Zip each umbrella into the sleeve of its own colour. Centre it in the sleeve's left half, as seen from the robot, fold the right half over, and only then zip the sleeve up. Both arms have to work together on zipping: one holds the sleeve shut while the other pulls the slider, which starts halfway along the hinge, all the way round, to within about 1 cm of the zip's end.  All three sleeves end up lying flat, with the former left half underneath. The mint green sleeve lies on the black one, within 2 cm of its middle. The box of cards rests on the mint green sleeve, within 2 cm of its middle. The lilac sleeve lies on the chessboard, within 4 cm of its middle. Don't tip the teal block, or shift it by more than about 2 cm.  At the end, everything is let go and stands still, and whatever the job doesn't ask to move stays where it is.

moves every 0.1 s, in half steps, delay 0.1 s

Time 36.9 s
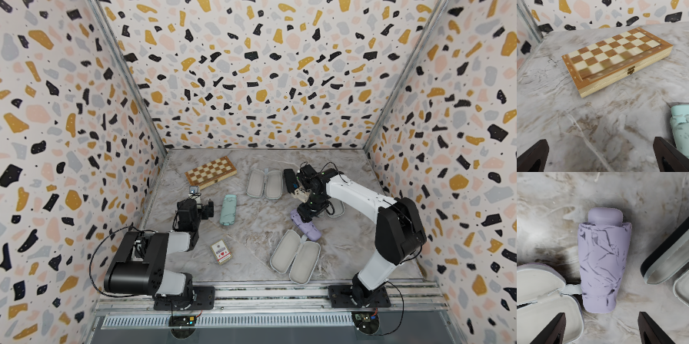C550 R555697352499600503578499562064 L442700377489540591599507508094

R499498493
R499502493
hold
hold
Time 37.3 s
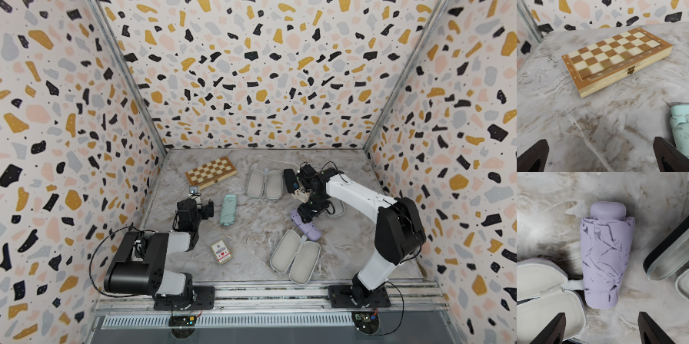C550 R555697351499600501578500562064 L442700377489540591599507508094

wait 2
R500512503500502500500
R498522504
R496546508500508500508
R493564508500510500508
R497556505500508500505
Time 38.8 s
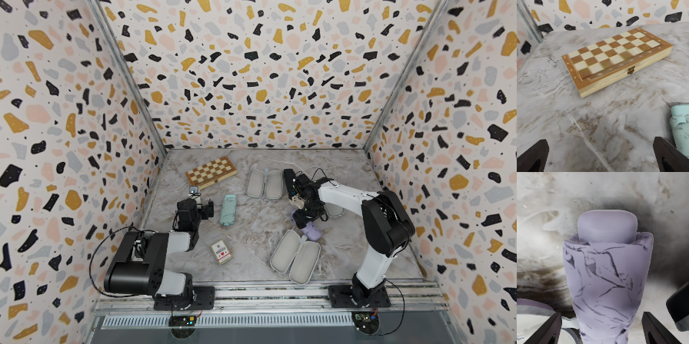C550 R554712352499600500582501558071 L442700377489540591599507508094

R502524499
R502524499
R502528496
R502526496
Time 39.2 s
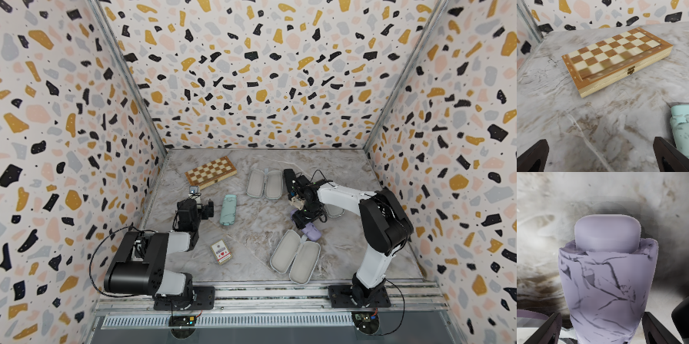C550 R554714353499600501582501557071 L442700377489540591599507508094

R503520495
R502514496
R503512495
R503512495
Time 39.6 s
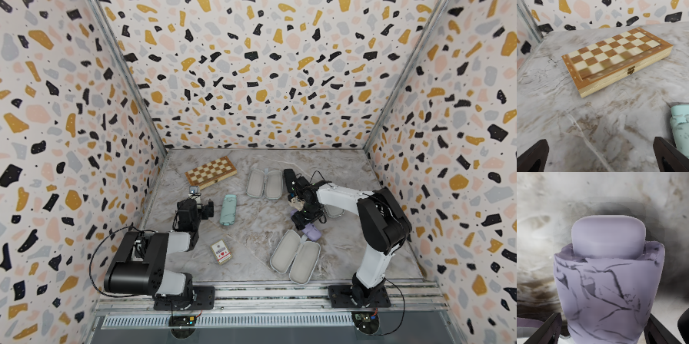C550 R554715353499600501582501557071 L442700377489540591599507508094

R503512495
R503508495
R503504498
hold
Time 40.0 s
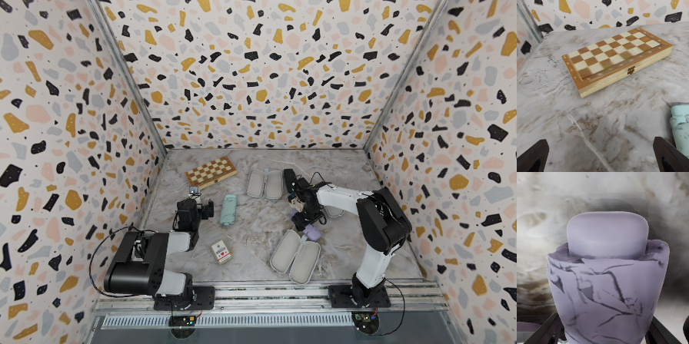C550 R554717352499600501582501557071 L442700377489540591599507508094

hold
R502502499499500498460
R502502499499500498460
R502500499500500500460
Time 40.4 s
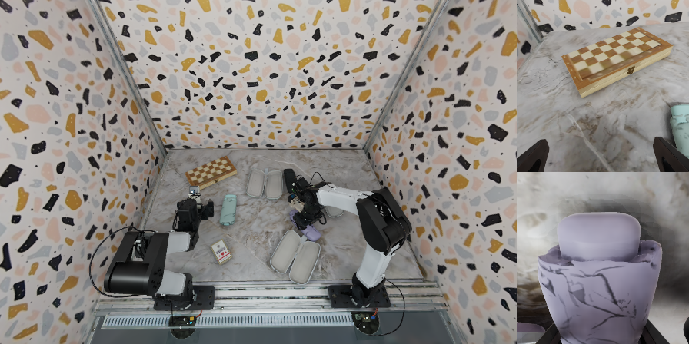C550 R554717352499600501582500557056 L442700377489540591599507508094

R502500499499500498460
R502500499499500498460
R502500499500500500460
R495494507
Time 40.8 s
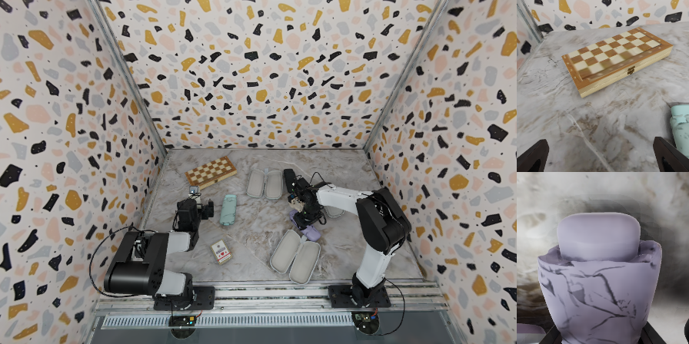C550 R554717352499600501582500557054 L442700377489540591599507508094

R489490511
R480484520
R474478528
R475462530
R480448526
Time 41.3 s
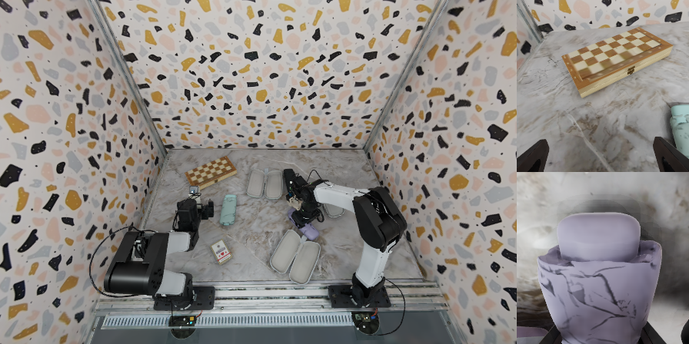C550 R552716354500600499582501558054 L442700377489540591599507508094

R485424520
R486408514
R489410499498514507490
R492412486493526511490
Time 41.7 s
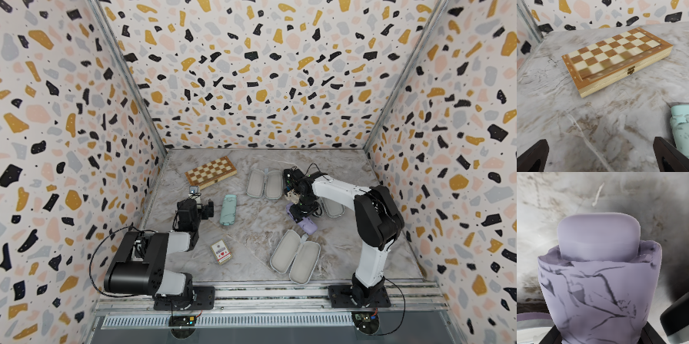C550 R550710357500600499582501558054 L442700377489540591599507508094

R492416471490538516490
R490414465490544520490
R483414462494550525490
R482420464497552528490
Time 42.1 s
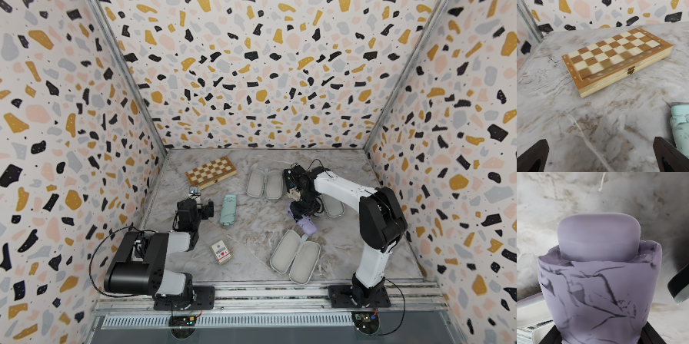C550 R548701353495600492589508544054 L442700377489540591599507508094

R476432460499554528490
R477446455498554527490
R475456451498554527490
R467460458502554529490
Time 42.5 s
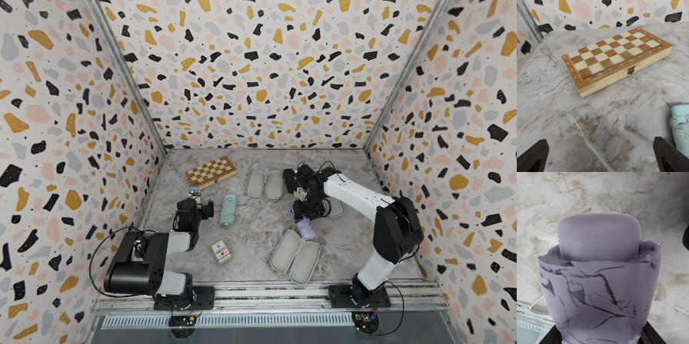C550 R546694347484598491596517520054 L442700377489540591599507508094

R461464460506554531490
R456466463510554533490
R455470469512556531490
R453474473515556532490
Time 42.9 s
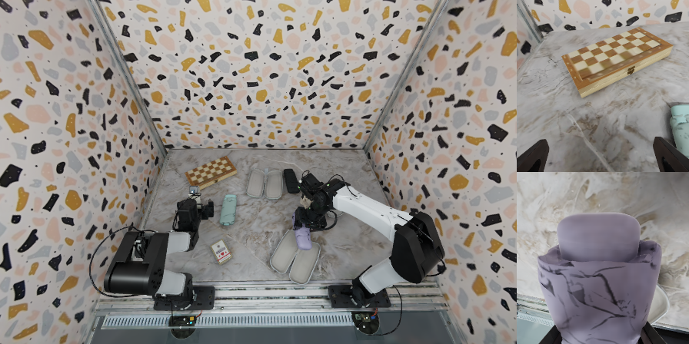C550 R543693338476597494597524499054 L442700377489540591599507508094

R454476480516556530490
R456478483519558531490
R458478492521554527490
R463478501521548524490
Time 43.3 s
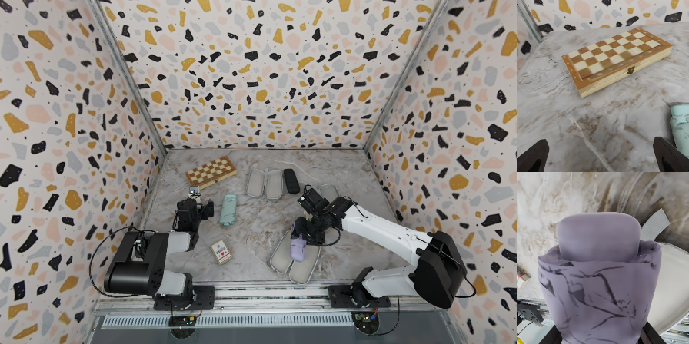C550 R539694329467594504591532474054 L442700377489540591599507508094

R466476512520540522490
R468474518522534521490
R473472521520528520490
R473470521521524517490
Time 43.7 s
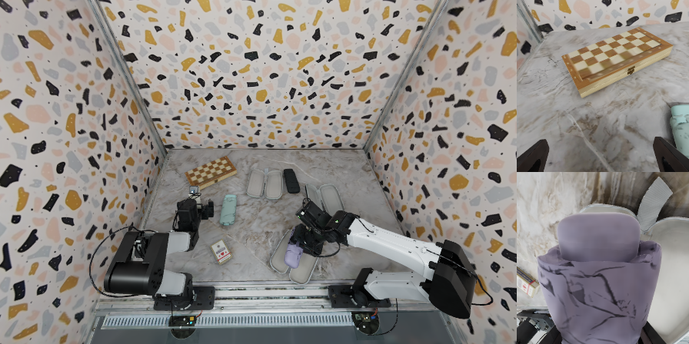C550 R536696325466593511585536461054 L442700377489540591599507508094

R475470520521522517490
R475472517521520517490
R477472516519520518490
R479470522519518518490
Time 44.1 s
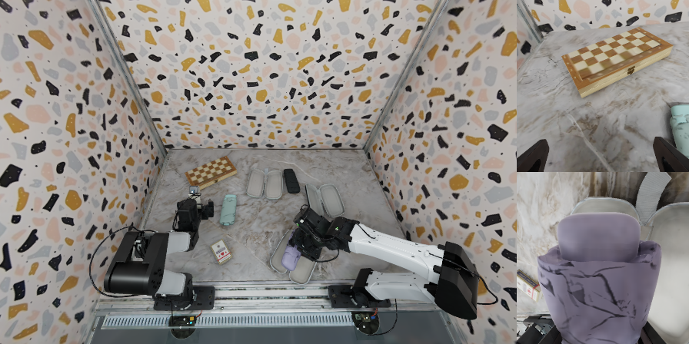C550 R535697323466593516581538456054 L442700377489540591599507508094

R480466526518514516490
R479464529518510516490
R479464529517506515490
R480464526517504515490
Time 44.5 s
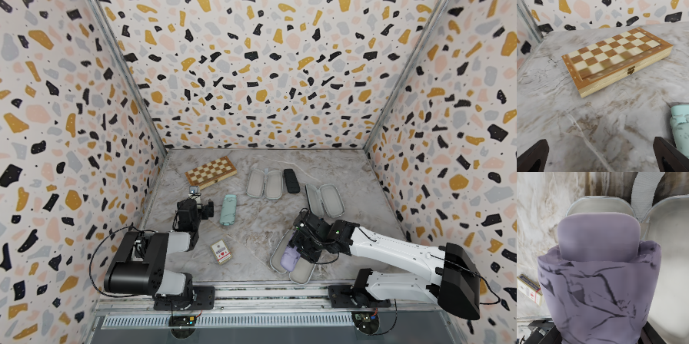C550 R535697323466592519579539452054 L442700377489540591599507508094

R480466526517504515490
R482468522515502513490
R485476517512502509490
R490486510507500505490
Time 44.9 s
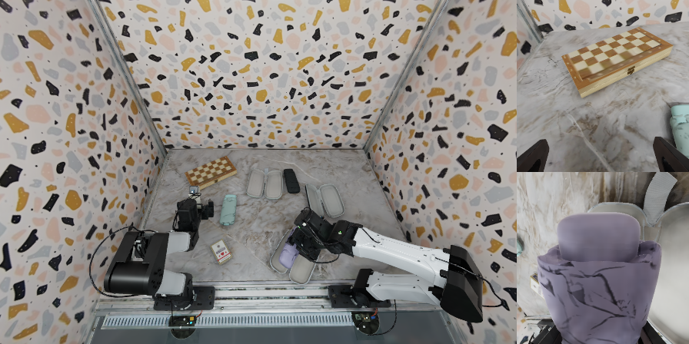C550 R533694325462589524576545453054 L442700377489540591599507508094

R494492505
R495492504
R497494502
R497494502
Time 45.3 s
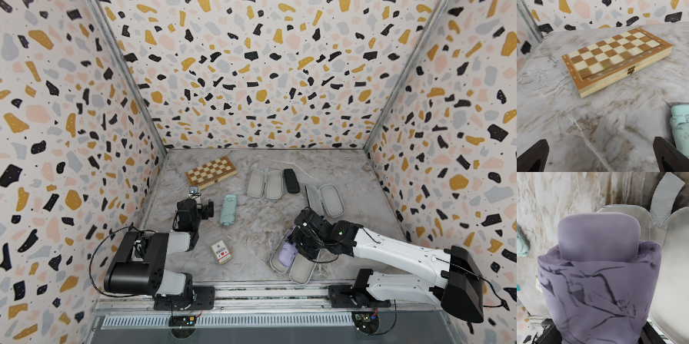C550 R533694326461588526576547454054 L442700377489540591599507508094

R497496502
R498496501
hold
hold
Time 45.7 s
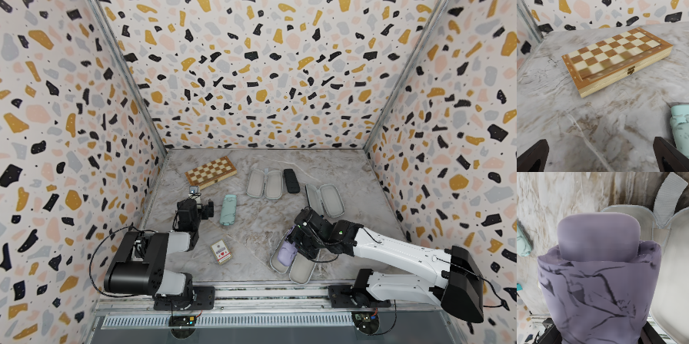C550 R532693326460588526575547454054 L442700377489540591599507508094

hold
R502512499
R503520498
R506542498
R509562495499502498490
R512562493
R508556497
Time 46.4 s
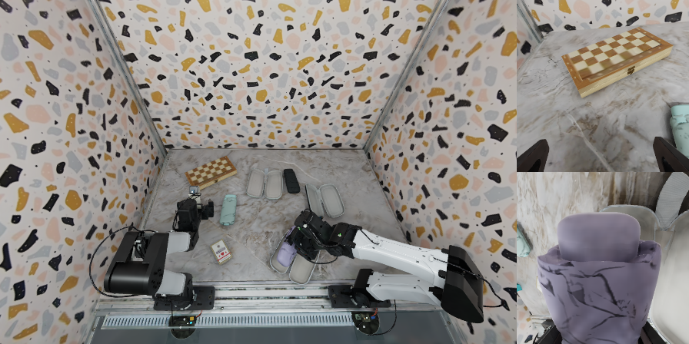C550 R532695327459587527575549455054 L442700377489540591599507508094

R498548501
R498542501
R501544502
R501540502
